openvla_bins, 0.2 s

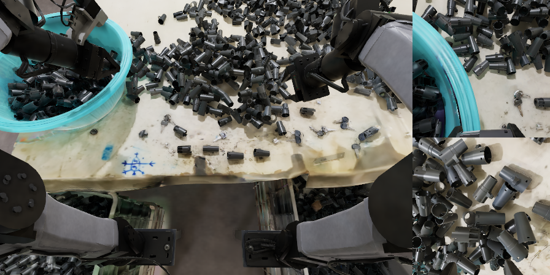R 226 -134 520, -18 4 98, 28 96 1, 44. L -240 -178 471, 37 -11 92, 87 39 -30, 39. Camera 563, -1 -42 -91

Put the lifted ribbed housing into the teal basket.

141 126 136 113 147 144 122 110 122 133 115 109 112 0
